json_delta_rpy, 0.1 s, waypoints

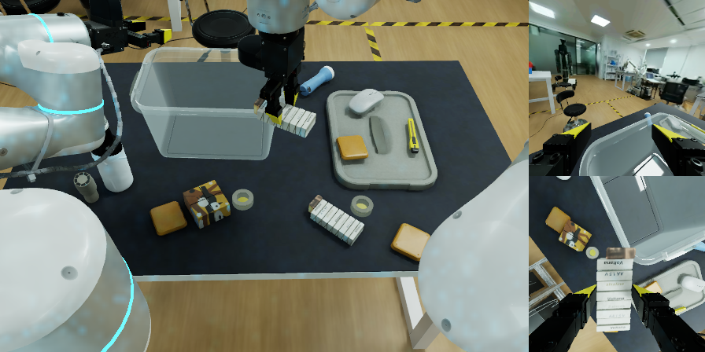R 703 -15 220, 0 -2 -100, 87 -50 1, 48. L 930 256 264, 73 -62 -31, -61 -78 13, 82. Camera 53 44 795, 65 -2 -76, -2 -100 1

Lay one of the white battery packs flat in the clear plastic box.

{"right": {"position": {"x": 73.8, "y": 52.0, "z": 10.6}, "rotation": {"roll": 0.8, "pitch": 0.8, "yaw": 15.5}, "grip": 0.06}}
